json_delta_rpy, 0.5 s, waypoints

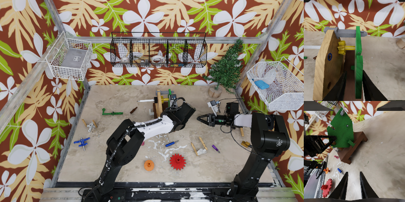R 395 -203 92, 31 90 -30, 62 -43 -65, 27. L 421 -30 152, 86 9 -50, 10 -99 0, 31. Camera -125 85 874, 64 -1 -77, -1 -100 0

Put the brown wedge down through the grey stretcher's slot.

{"right": {"position": {"x": 0.1, "y": 0.2, "z": 0.2}}, "left": {"position": {"x": -0.4, "y": -3.8, "z": -0.8}, "rotation": {"roll": -0.9, "pitch": 0.2, "yaw": -1.0}}}
